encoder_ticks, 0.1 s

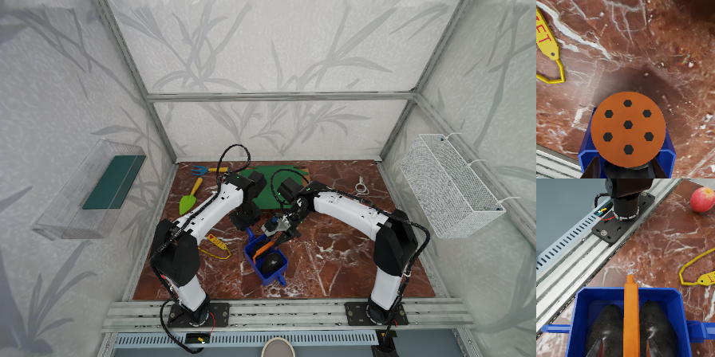R joints 44 107 89 -63 -51 -78, 183 54 178, -47 64 -61, 81 59 1, 30. L joints -32 97 85 -77 0 -68, 261 141 145, 0 0 -100, 59 -81 0, 33. Camera -133 63 882, 65 0 -76, -1 -100 -1
2543,3260,3062,1333,1467,1159,30,1681,3151,3010,1169,2048,1277,33

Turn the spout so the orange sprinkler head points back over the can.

2545,3274,3041,1366,1468,1167,30,1685,3154,2970,1217,2048,1280,34
